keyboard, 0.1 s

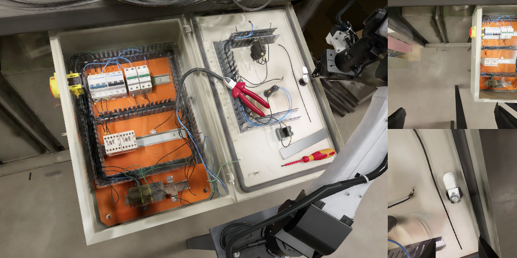R 466 604 460, -5 98 20, 100 6 -2, 42. L -328 231 128, -16 88 45, 96 2 29, 92. Camera 549, 13 91 40, 99 -15 0

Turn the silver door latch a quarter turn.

R> w2 q1 x1
